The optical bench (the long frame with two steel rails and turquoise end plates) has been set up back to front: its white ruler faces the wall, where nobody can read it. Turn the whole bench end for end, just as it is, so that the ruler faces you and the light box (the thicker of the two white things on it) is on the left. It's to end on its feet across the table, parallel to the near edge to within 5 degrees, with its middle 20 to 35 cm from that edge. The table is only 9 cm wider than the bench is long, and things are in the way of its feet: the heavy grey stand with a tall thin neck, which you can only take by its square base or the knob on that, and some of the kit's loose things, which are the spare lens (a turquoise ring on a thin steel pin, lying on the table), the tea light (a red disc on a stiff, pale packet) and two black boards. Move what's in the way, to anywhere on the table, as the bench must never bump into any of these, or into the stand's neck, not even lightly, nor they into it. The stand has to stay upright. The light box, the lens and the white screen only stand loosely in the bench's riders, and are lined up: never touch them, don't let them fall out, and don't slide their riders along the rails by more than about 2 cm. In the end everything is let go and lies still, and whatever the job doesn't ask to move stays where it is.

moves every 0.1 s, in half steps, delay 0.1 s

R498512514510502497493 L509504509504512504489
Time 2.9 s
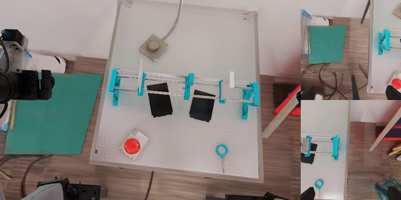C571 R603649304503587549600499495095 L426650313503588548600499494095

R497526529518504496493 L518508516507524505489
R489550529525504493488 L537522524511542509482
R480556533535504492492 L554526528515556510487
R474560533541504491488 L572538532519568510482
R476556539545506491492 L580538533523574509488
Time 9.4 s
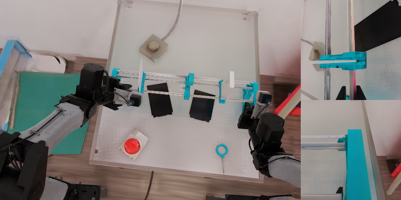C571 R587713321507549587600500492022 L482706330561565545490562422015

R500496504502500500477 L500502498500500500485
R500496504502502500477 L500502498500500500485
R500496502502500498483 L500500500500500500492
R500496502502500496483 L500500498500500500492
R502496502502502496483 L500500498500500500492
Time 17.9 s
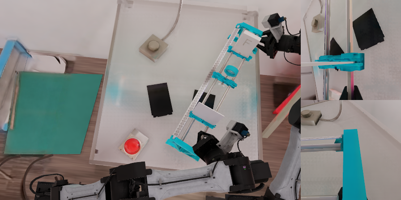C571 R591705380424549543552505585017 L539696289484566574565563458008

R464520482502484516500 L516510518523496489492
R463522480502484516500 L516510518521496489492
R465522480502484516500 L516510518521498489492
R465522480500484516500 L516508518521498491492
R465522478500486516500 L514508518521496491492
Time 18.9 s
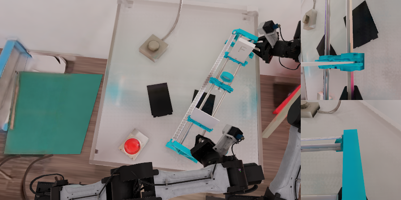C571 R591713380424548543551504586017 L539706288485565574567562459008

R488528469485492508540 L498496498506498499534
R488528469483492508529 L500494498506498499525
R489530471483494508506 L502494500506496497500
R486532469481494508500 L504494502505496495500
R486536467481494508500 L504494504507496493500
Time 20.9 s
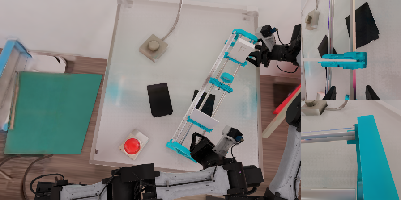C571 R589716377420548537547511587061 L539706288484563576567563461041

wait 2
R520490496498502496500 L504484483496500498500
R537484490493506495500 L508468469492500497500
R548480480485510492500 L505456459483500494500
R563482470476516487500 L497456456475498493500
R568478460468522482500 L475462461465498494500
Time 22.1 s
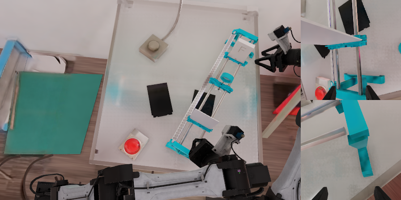C571 R603709365434568532566532568061 L534690281493584554576540448041

R500376381437558475505 L382416528438498473500
R481380375435562477505 L377422531442500473500
R457386374437566481506 L373432529452502471511
R435390377442566485500 L372440525458502471511
R417402379444568486500 L369446519466502468516
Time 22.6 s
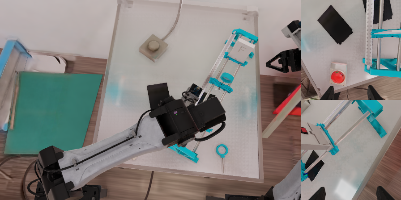C571 R597686345451584524586542528069 L507675294503596526586511450051

R412408383448572486500 L371446517474500467511
R405420390452576484500 L371450513482498466517
R401426397456578483500 L372450511490496467512
R397448407459582475500 L370454509497494470517
R398466417460584468500 L372456507505492471511
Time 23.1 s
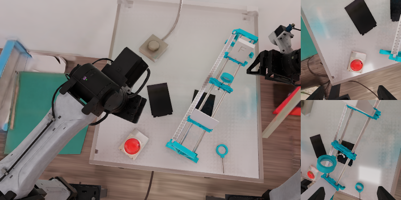C571 R572671327464592513591538484069 L476666303515597519593493463078

R399494443472582453500 L372452509513490476516
R404508469487578441500 L373448513522488481511
R417536512506562431500 L371446517529486491506
R432564542519550423500 L370446521532484498500
R465586563525534423500 L380450522531484506500
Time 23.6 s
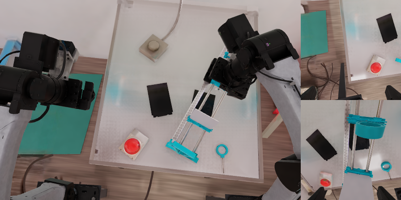C571 R543676320496600507588507454069 L444658308514594533598491484093

R488586570531518424500 L392450527531484510500
R514572565531506434500 L422452525527490509500
R527558561527498442500 L444454523527494509500
R536532548521498459500 L470462520523500505500
R536516532517498470500 L486472516518502502500
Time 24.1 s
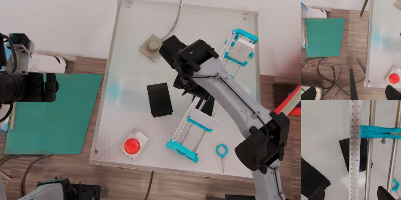C571 R538696327531594512585478452069 L427653311503591542600499496093

R535502520514500478500 L495476513516504500500
R531496510510500483500 L501476512516504500500
R527492509510500485500 L504478514516506498500
R525488509511500487500 L504478514516506498500
R523484509511500487500 L505478511514506498500
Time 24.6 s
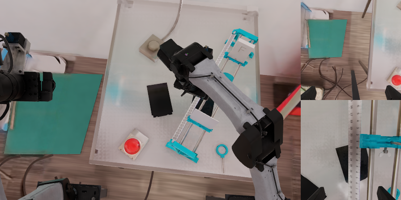C571 R540699328535593513584475452069 L425653311502590543600500496093

R523482509511500487500 L505480509514504498500
R523480509511500487500 L507482505510504497500
R523480509511500487500 L506486501508502497500
R521482508509500489500 L504494500
R515484504507500491500
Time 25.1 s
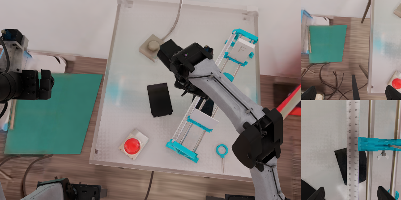C571 R541699329538591515584474452069 L426650313503588548600500494093

R510486503505500495500
R506486501 L500504500
R504488500 L500504498
R500488498 L500504498
R500490498 L500504498
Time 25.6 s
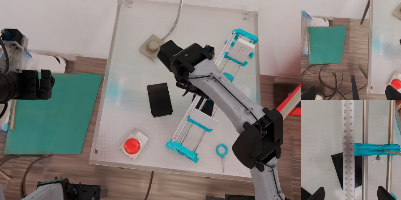C571 R543698329540590517583472451069 L426650313504587548600499494093

R500496498 L500504498
hold
R500504498 L500504498
L500504498
L500504498
L500504498
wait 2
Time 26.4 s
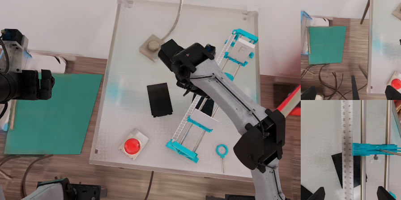C571 R543697329540590518583473451069 L426650313504588548600499494093

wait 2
R504514504499500494500
R511528507501498490500
R517544504500498486500
R517556506500498482500
R513554509503498488500
R511552511505498491500
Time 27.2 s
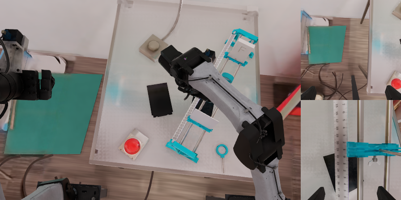C571 R546702328546588516581466452069 L426650313504588548600499494093

R511548507503498494500
R507534507
R501518512506498497500
R501510512
R500502514
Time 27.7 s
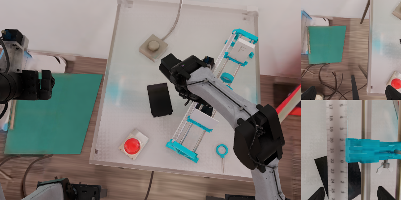C571 R548710326548587514580463453069 L426650313504588548600499494093

R501502512
R501500510
R501500510
R501500510
R501498510
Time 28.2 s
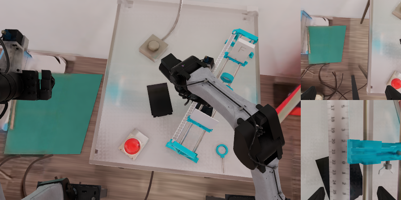C571 R547710326548586515580464453069 L426650313504588548600499494093

R501500508502498498477
R501500506502498498477
R500500504500500500487
hold
hold
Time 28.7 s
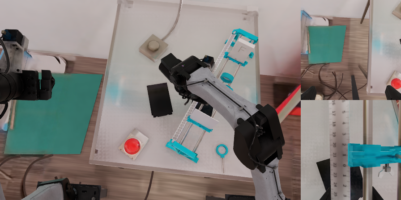C571 R548710327549586516580464453046 L426650312504588548600499494093

hold
R498502502500500500460
R500502502500500500460
R500500502500500500460
R500500502500500500460
R500500502500500500460
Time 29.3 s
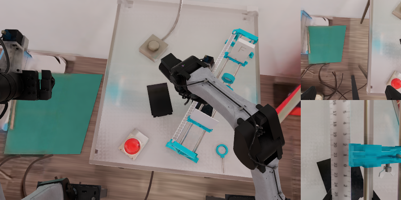C571 R548710327548586516580464453040 L426650312504588548600499494093

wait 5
R500500502502500500490
R500500500504500498490
hold
R500500500506500497490
R500500502506500497490
R500500502507500495490
R502500502507500495490
R504500502509500495490
R504500504509502495490
R500500500500500500490
R500500500500500500490
hold
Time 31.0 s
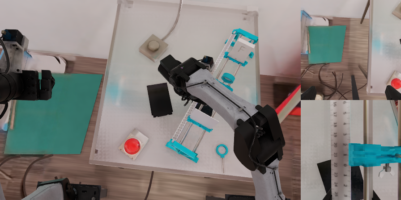C571 R548710327550585519580464453040 L426650312504588548600499494093

hold
R500494500498500502490
R500488502496500502490
R500482504494500503490
R500476504493500505490
R500474504493498505490
R502474500490498503490
R503476494490498501490
R503478492490496501490
R505480489490496499490
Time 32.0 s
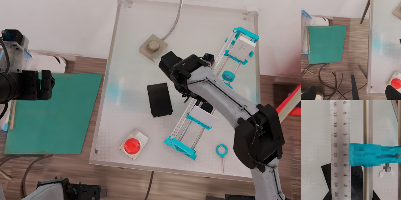C571 R547709329548586519580466451040 L426650312504588548600499494093

R505480489490496499490
R505480489490496499490
R505482489492496499490
R505486491492496499490
R505492491
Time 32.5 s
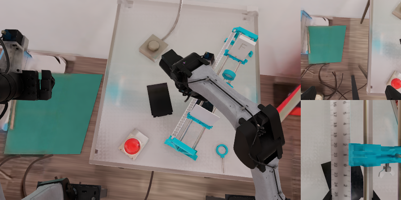C571 R547707329547586517581465453040 L426650312504588548600499494093

R504492496
R502496498
hold
hold
hold
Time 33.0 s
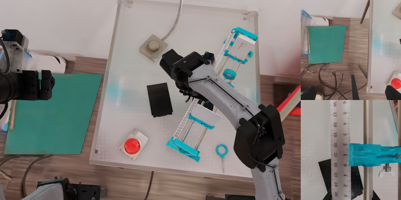C571 R548707328548586516581463455040 L426650312504588548600499494093

R500498500502502500490 L520506516497502490495
R498498500504500500490 L542512529496504480495
R494498497 L575526554488506467492
R489498495506496499490 L603536574483510458495
R482498488506490499490 L623544588482512452492
R480500482506488499490 L632544591482512450494
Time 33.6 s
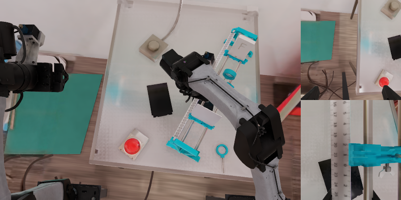C571 R548707328548586516581463455040 L439657320520591537598483491082

R473496473504482500490 L638542591484510450492
R464492468502478502490 L642538594486508451495
R460490466502474502490 L642536594488506451492
R460490468502474504490 L642536596488504453494
R462490470502474504490 L642536596488504453500
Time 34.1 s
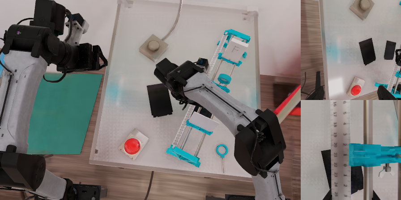C571 R543708323547586521585463462040 L465670336545587523589457489070

R464492470504474504490 L642536598488502453500
R464492470504474502490 L644536594488502453500
R462492470504472502490 L644538592488500453500
R463490472504472502490 L643538590488500453500
R463490472504472502490 L645540586488502453500
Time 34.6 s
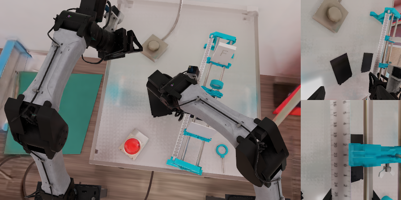C571 R537708317544586526589463473040 L491681353564575515577436494070

R465490474504474502490 L645544582489502455500
R465492474504474504490 L646548574489504455500
R469492473504476504490 L634552559489504459500
R471492475502476504490 L622554546492504465500
R474490481502480502490 L588542530495504472500
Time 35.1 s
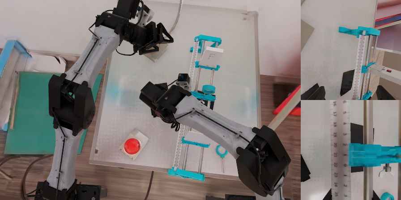C571 R532707311540586531592463485040 L516694365579561509561421500070

R478492484502482504490 L563530521498504480500
R483492490502486504490 L536514514500504486500
R487494491502488504490 L525506511503504490500
R489494493502490502490 L515506508503504492500
R489494495502492502490 L513508507501504494500
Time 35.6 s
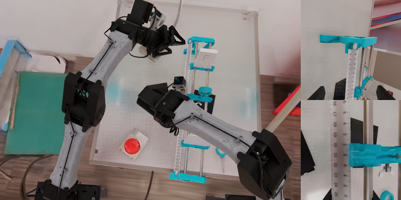C571 R531707310539586532592463489040 L524698366582557507557418501070

R489494495502492502490 L511508505501504494500
R489494495502492502490 L511510505499504494500
R489494495502492502490 L509510505499504494500
R494494497502494502490 L509510505499504494500
R496496502 L508510503
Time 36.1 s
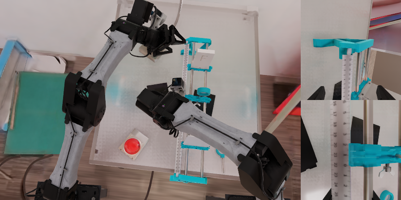C571 R529707308537587533593463493040 L524698367583556507556417500070

R501498506 L506508501
R501498506
R501498506 L502496502
R501498506 L500494502
R501498506
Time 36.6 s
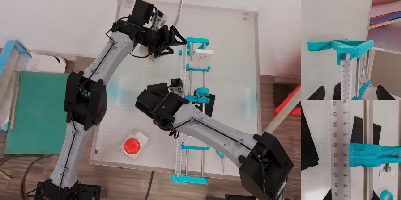C571 R529707308537587533593463493040 L525699367584554506555416500070

R503498506
R502498504
hold
hold
L514506496504500496500
L528510497507502489500
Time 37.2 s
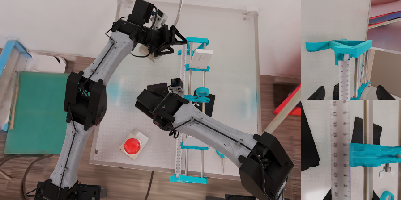C571 R529707309536587534593464493040 L525699368584554507554416499070

L539522489505502487500
L549518486504502485500
L553514486505502487500
L551514488503502492500
L538510494
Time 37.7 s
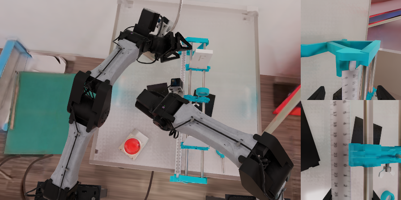C571 R529707309536587534593464493040 L533705365587549506549413498070

L526518497
L516520498
L510516501
L506510501
L504510502
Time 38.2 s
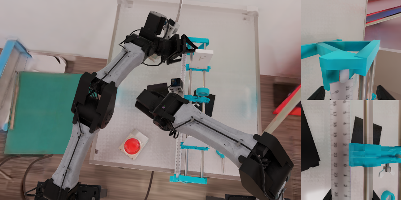C571 R529707309536587534593464493040 L537706364588547505547412498070

L502512500
L500512500
L500514500498500502463
L500514500498500504463
L500514500498500504481
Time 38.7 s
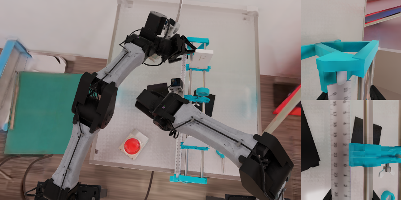C571 R529707309536587534593464493040 L537707364588547505547412498034

L498508500
L496506500
L496506500
L496506500
L496506500
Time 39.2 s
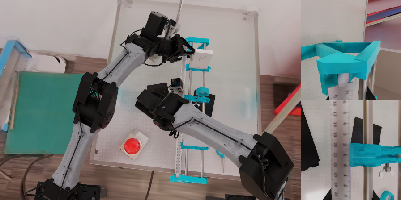C571 R529707309536587534593464493040 L538707364588548505548412498034

L496506500
L498506500
L498506500
L498506498
L498506498
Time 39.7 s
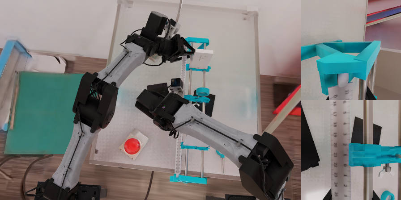C571 R529707309536587534593464493040 L538707364588548505548412498034

L500506498
L500506498
L498506498
L498504498
L500504498
L500504498
L500504498
L498504498
L498504498
L500504498
L500504498
L500504498
L498504498
L498504498
L500504498
L500504498
L500504498
L498504498
L496494498502498500500
L494482501506496499500
L492476501508494499500
L492468503510494501500
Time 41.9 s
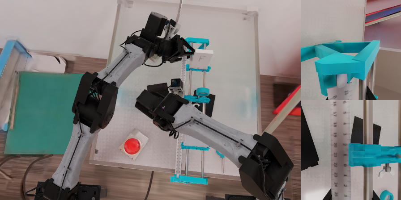C571 R529706308537587534593463493040 L537707364588546506547412496034

R498500504 L495470505508494501500
R498500504 L496470504506496501500
R500500504 L496470504506496501500
R500500504 L496470504506496501500
R498500504 L496470504506496501500
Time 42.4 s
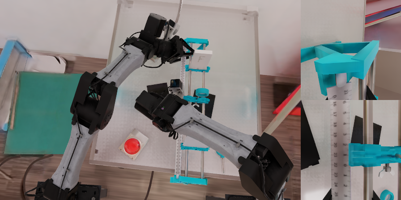C571 R529706308537587534593463494040 L537707364588546507547412495034

R500500504 L495470505504496502500
R500500504 L495470505504496502500
R500500504 L496472504504496502500
R500500504 L496470504504496502500
L496470504504496502500
L498472504
L502474500
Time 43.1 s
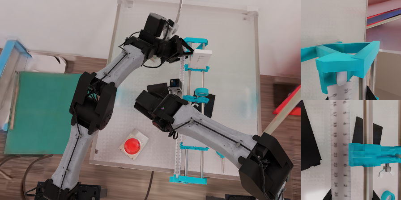C571 R528707308536587535593464494040 L536707364586549510550413496035

R504500500 L504476500
R506498499 L504476500503502494500
R506498499 L504476500503502494500
R506500499 L504478500503502494500
R506500497 L506478499503504494500
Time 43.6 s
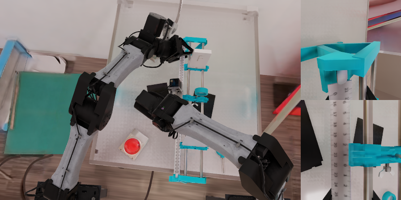C571 R528707309535587535593465494040 L536706364586550511550414496035

R506500497 L506478497501504494500
R501498488498498498490 L508462501503506490495
R493498477496494498490 L511444505504506485495
R490488463490490499490 L511418509510506483495
R484480452484486500490 L514396513516504482505
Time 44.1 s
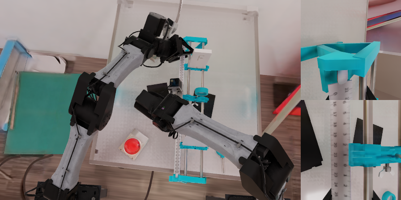C571 R528705309535586536593465493040 L536704364587549510549413497034

R484468453484486498490 L511386509518504484500
R485458455484488498490 L509380509518504486500
R485454459486486498490 L505374511519502488500
R483452462485484496490 L503372512519502488500
R472456465484476498490 L484376518519494488500
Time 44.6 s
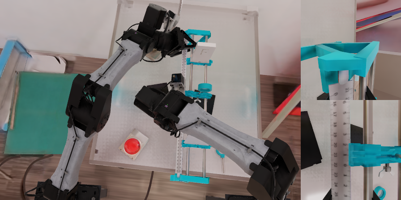C571 R528694309535585538593465492040 L536691364588546511547412494033

R458462471484468500490 L463382527521488488500
R439470481486454502490 L430388534521474488500
R426478487488444503490 L404396541521466488500
R415486494488432503490 L382406542521456488500
R407490501493424505490 L372408545523450487500
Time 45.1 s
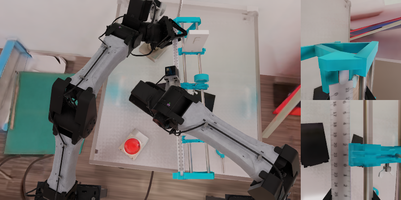C571 R522683311527585546594466506040 L521679367585546527547412500033

R406498505495418507490 L370422541521444488500
R406504507495416509490 L371432537521442488500
R410510507495414511490 L382444528518442486500
R412514508495412511490 L388456523516442486500
R418512508497410512490 L397458516517440488500
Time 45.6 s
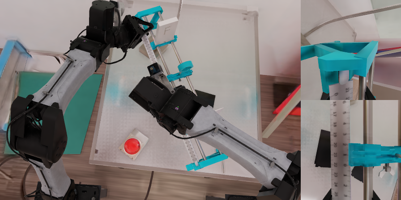C571 R515679315509583554586466538040 L495674367571544555544411514033

R421506509500408514490 L403454511517438488500
R427500509504408516490 L412450502517436488500
R429494510506406517490 L419448495517434488500
R433492510508404519490 L428450488516432486500
R439488509510402519490 L436454483516430484500
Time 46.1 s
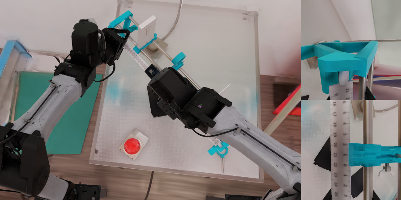C571 R516679319489584553566466567040 L478674360547544576536411529032

R447492510512402519490 L449464476516428482500
R449492510516400518490 L456470471516426480500
R455498511518400520490 L470482463514426478500
R459500513521400522490 L479488458514426478500
R461504515523406523490 L497498458515430476500
